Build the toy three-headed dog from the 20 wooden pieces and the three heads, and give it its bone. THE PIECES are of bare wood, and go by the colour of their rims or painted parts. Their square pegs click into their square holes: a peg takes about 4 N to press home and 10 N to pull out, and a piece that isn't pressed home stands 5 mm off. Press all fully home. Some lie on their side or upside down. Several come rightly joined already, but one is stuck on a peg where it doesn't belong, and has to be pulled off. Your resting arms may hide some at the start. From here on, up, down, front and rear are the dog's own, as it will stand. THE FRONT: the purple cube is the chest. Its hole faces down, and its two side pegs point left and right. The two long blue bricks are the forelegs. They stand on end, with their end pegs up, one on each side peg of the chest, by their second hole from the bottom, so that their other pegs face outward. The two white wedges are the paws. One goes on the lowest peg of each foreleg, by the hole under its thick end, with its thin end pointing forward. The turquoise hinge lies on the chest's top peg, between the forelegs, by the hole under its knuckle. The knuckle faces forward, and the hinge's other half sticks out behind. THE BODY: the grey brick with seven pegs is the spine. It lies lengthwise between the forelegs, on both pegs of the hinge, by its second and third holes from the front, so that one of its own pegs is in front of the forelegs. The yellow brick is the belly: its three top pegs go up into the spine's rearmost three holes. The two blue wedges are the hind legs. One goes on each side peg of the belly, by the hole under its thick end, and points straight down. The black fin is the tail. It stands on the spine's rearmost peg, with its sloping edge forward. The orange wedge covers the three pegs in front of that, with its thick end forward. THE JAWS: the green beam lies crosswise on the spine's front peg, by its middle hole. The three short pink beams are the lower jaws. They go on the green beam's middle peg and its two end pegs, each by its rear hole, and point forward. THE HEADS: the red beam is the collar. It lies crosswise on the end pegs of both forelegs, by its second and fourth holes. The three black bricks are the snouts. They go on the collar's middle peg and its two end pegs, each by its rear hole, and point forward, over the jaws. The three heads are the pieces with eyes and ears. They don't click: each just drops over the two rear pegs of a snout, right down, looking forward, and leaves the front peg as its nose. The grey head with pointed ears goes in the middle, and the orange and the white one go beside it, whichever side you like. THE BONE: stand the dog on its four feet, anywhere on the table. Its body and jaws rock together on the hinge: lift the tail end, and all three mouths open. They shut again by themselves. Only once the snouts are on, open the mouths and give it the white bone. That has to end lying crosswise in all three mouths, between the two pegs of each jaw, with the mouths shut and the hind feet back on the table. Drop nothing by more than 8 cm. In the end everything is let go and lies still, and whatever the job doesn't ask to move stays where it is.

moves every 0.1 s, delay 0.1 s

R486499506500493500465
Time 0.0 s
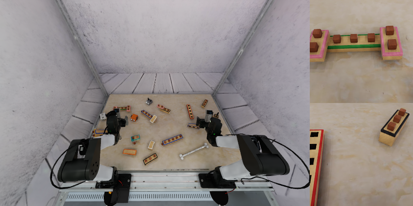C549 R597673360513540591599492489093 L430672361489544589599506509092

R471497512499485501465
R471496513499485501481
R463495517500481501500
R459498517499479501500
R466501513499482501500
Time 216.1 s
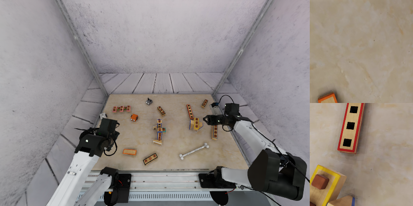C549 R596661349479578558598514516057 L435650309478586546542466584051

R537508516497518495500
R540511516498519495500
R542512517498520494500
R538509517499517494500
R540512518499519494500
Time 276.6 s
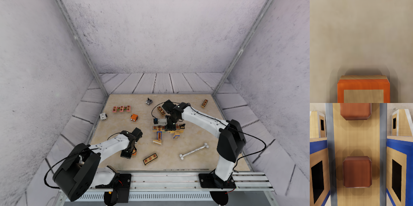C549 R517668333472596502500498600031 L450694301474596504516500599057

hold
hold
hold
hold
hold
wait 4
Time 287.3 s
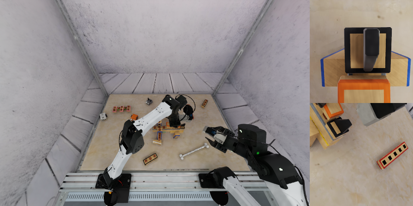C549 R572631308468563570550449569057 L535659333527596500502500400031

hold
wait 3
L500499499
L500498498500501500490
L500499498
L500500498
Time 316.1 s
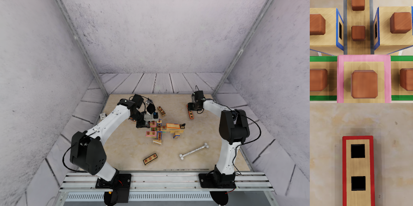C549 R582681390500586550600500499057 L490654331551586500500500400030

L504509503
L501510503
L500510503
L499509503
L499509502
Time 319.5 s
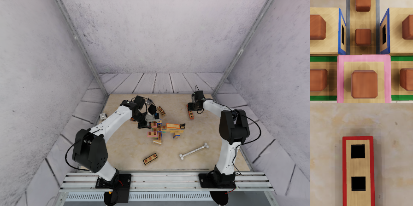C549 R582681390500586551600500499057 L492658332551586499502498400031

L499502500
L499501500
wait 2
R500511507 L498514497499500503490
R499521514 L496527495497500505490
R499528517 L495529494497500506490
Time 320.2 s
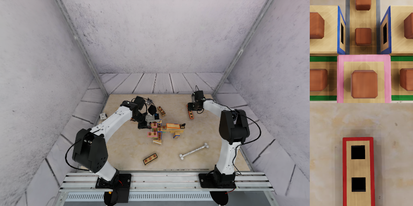C549 R582681390500586551600501499057 L492660332552586500502499400031

R499531518 L494526495497500506490
R500523518 L493526495496500507490
R499515520 L493525495496500508490
R499507517 L494520496496500507490
R500503512 L495515497497500506490
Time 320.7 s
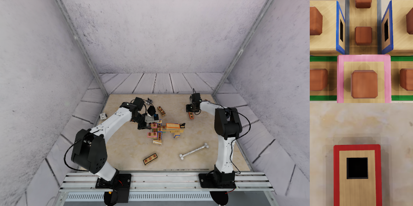C549 R582692394500587549600500499057 L492661332553585500502499400031

R500502508 L496511497497500506490
R500501507 L497509498498500505490
R500502506 L498506499499500505490
R500502506 L499503500499500504490
R500502504 L500500501500500503490
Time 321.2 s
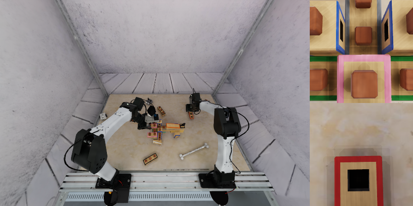C549 R581692396500586551600500499057 L492661332553585500502499400031

R500502502 L500497501
L501497501
L500497501
L500498501
hold
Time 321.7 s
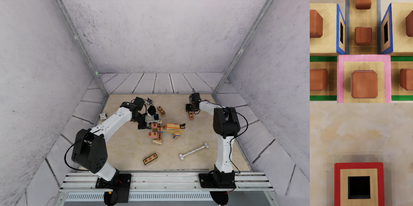C549 R581693397500586551600500499057 L492660332553585500501499400031

L499498501
L499498501
hold
hold
hold
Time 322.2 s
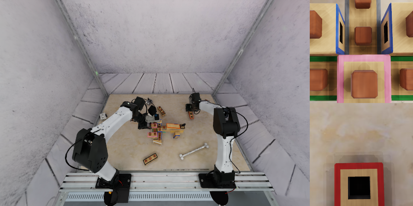C549 R581693397500586551600500499057 L492660332551586500501499400031

hold
hold
hold
hold
R500500500499500500460 L501499500500500499527
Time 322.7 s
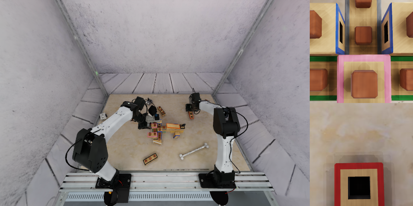C549 R581693397500586551600500499057 L492660332551586500501499400031

R500500500499500500460 L501499500500500499527
R500501499499500500461 L501499500500500499524
R501502497499500500470
R501501497499500500470
R501501497499500500470
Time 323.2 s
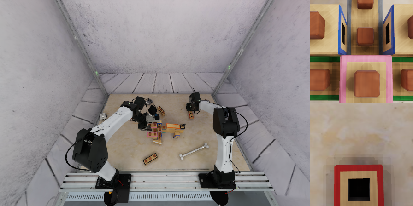C549 R581692398500586551600500499031 L492660333551586500502499400057

R501501497
R500489498 L494489500
R499476498500500501490 L487478501
R488460493501499508490 L485465501498497496500
R477445489504499514490 L485459499495494493500
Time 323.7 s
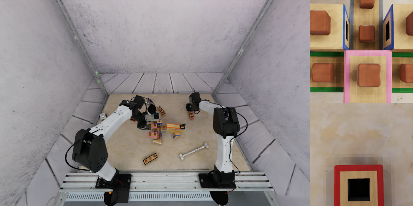C549 R581692396500587549600501499031 L490656334551586501503499400057

R469436488507499520490 L493466494491492489500
R465435487510500524490 L499472492488490486500
R472454489507500520490 L503482491490492488500
R471463488506500521490 L505481494489491487500
R469463489506500522490 L506479496489489485500
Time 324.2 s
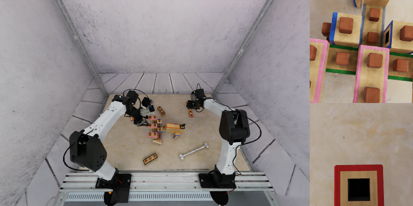C549 R574676392483583553598521499031 L488647334560580499513489401057

R473464491506500519490 L505481497492490487500
R469453493509500521490 L505479499491489486500
R465447494512500523490 L506478499491488484500
R470455494510499519490 L505482499492490487500
R467453493510499521490 L505483499492490486500
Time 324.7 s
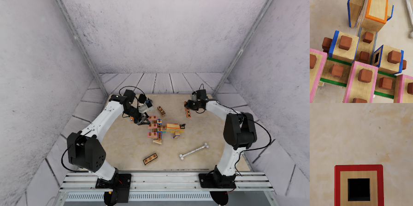C549 R566669387467577555591542497031 L489642334572570498523474406057

R466450493511499523490 L506482500491489485500
R471457492509499519490 L504485500492490487500
R469451492510499521490 L504482501492489486500
R467447493512500523490 L505481501491488484500
R472454492510499519490 L505484501493490487500
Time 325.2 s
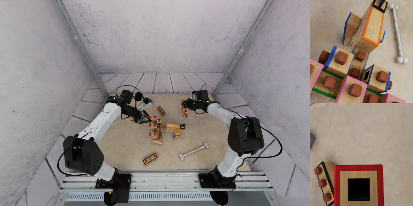C549 R557660383452565559580560498031 L491637334581559501531459414057

R469450491511499521490 L505482502493490486500
R468446491512499523490 L505479504492489484500
R473453491511499520490 L504483503494490487500
R471448490511499521490 L504481504493489486500
R470443490512499523490 L505479505493488485500
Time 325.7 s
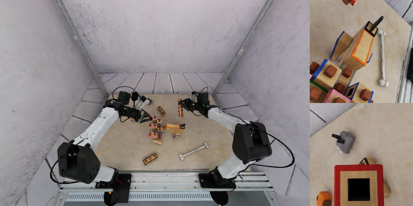C549 R548651379441551563565576500031 L493633334588547506535444425057

R474449490511499520490 L504482505495491487500
R472446489512499522490 L505480505494490486500
R471443488513500524490 L506477506494489484500
R476449489511500520490 L505482503495491487500
R475444487512500522490 L506477505495490486500
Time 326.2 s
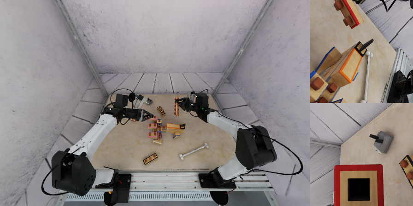C549 R539642375432534565547588503031 L494629334593535514536430438057

R476439488513501524490 L506474507495489485500
R481447488512501520490 L504480505496491487500
R479444487513501521490 L505477505496490487500
R479440486513503524490 L505475506496488486500
R483446487512503521490 L504479505497489488500
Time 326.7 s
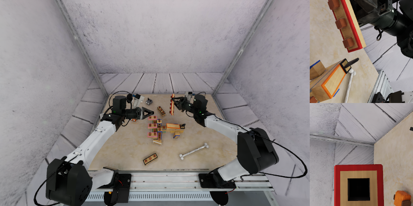C549 R530632372427516567527596507031 L496624335595523522531419451057

R481442485513502523490 L504477507496487487500
R483439485513503524490 L503475509496485486500
R487446487512503521490 L502479508497487488500
R487449485511503521490 L501478508498487488500
R491453487510503520490 L500478509498487489500
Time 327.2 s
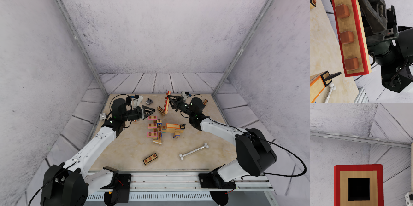C549 R520621368426496567507599513031 L498619336594514531525410465057

R492457487509503519490 L500481508498487489500
R493461488508502517490 L499482507499488490500
R497469491507503513490 L498485506501490492500
R500477494506503510490 L500485507502491493500
R502482496505502507490 L503485507502491493500
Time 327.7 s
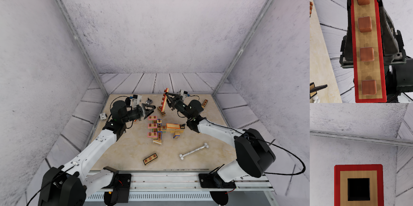C549 R516612365429481568492598519031 L499616337591508540519405474057

R502485497504501505490 L504486507501491493500
R502487496504501504490 L504487508501491493500
R502488496504501504490 L503488509501491493500
R501489496504501504490 L503488510501491493500
R500492496503500503490 L502490510501492494500
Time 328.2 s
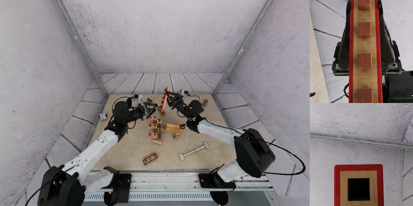C549 R517609364431477569489597521031 L502613338590504544515403479057

R500496497 L500492509502493496500
L498493508503494497500
L498493506504495498500
L499493505504496498500
L499493505505496498500
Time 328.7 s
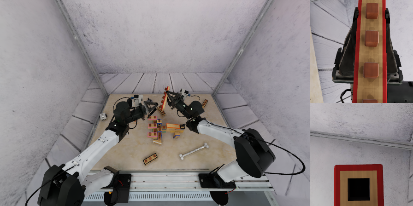C549 R517608364432474568487596523031 L502612339588503547513403481057

L499494504504497498500
L499497503503498499500
hold
L500503500
L500504500
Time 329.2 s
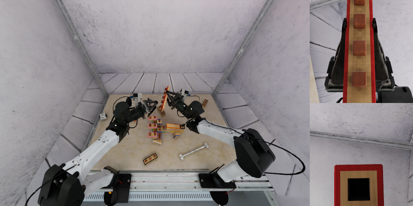C549 R517608364432474568487596523031 L502610341586499550512403477057

L500503499
hold
hold
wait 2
L510500504
L518500508501499502500
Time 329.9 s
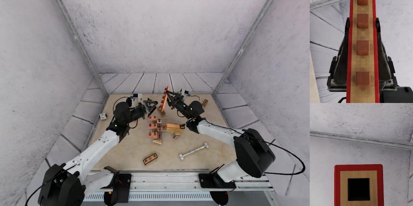C549 R517608364432474568487596523031 L502611341587499550512403478057

L520498510
L517491512504498501500
L511486513505498500500
L510486512504498499500
L508487509504498499500
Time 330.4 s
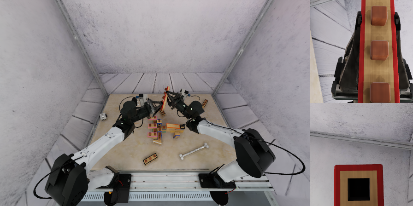C549 R517608364432474568487596523031 L509614343587503549515403480057

L508486507504499499500
L508485507504499499500
L508485508505499499500
L508486508504499499500
L507487507504499499500
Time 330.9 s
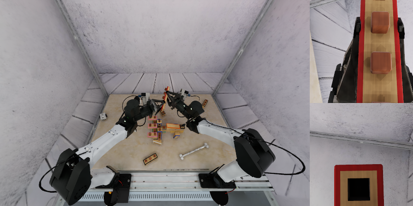C549 R517608364432475568487596523031 L513614345587503550515403480057

L504486505504499498500
L502486504504499498500
L501485503504499498500
L501486503504500499500
L501487502504500499500
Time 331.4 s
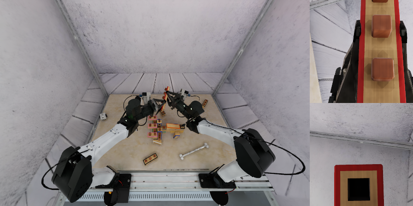C549 R517608364432475568487596523031 L514614346586503550515403480057

L501489502504500499500
L500494501
L501497500
L500499500
L500499500
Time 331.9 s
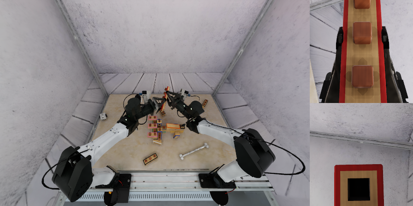C549 R517608364432475568487596523031 L514611347586500550514404477057

hold
hold
L500500500499500500460
L500500500499500500460
L500500500499500500462
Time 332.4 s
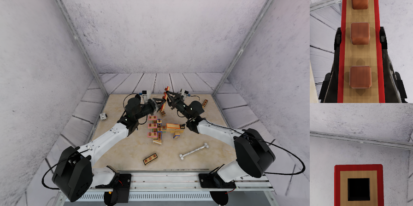C549 R517608364432474568487596523031 L514611347586500550514404476034

L500500500500500500470
L500500500500500500470
L500500500500500500470
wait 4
R500500501500500499526
R500500501500500499526
R500500501500500499523
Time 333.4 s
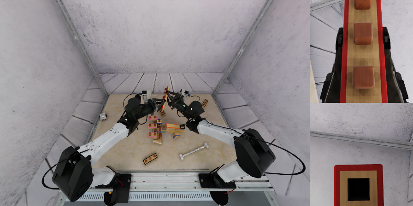C549 R517608364432475569487596523044 L514611347586500550514404476031

hold
R501498500
R501497500
R509500494
R517503487
R523509479
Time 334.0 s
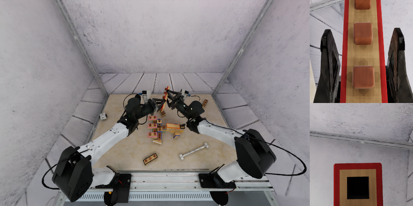C549 R517608363431475568487597522056 L514611347586500550514404476031

R527512476502499499500
R521513479506494494500 L499496496500498507490
R513514482510489489500 L498493492500496514490
R506515485513485485500 L497494488500494521490
R501518484514483483500 L493497484501493524490
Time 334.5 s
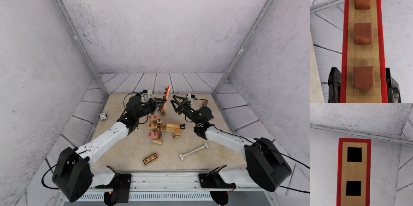C549 R526613356427478565493596525056 L515610347585506552521405477031

R498520483514481482500 L490507484500491527490
R497522483514481481500 L488518486498490529490
R497526485514481481500 L488526487497490530490
R497528486512481480500 L486528488497490530490
R497529488512481480500 L484528488498490530490
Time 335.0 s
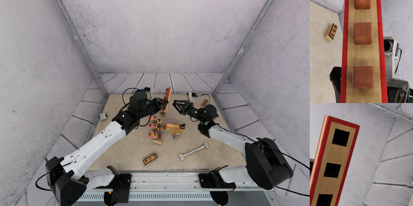C549 R528617350412485545506590543056 L516608341576528558549416477031

R498528488512480480500 L484527488498490530490
R499528489512481480500 L483529488498490530490
R500531490510481480500 L483532489498489530490
R501533490509481480500 L483537490498489530490
R502534490509482480500 L482539491498489531490
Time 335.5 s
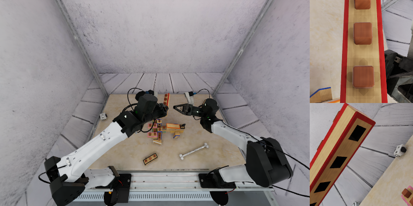C549 R528621346403501523515577562056 L514614335559550564574436482031

R503536489508482480500 L481538491499488530490
R504539487507482480500 L480537491500488530490
R504541484505482479500 L479537490500488530490
R504542479504481479500 L479538491500488530490
R506542476504481480500 L478540491501488530490
